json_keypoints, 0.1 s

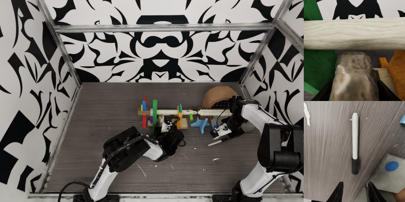R 307 -334 67, 1 -4 -100, 95 32 0, 38. L 379 -5 62, 95 7 -29, 5 -100 -6, 67. Camera -126 59 882, 63 0 -78, 0 -100 0
{"right": {"points": [306.0, -329.0, 186.6, 279.9, -343.5, 66.8, 334.5, -325.2, 66.5]}, "left": {"points": [264.0, -12.7, 97.3, 380.9, -47.8, 60.0, 376.2, 38.7, 64.9]}}

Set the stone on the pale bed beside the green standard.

{"right": {"points": [306.0, -329.0, 186.4, 279.4, -343.6, 66.7, 334.8, -325.0, 66.4]}, "left": {"points": [268.2, -18.3, 99.3, 383.5, -56.3, 65.6, 383.3, 19.8, 65.3]}}
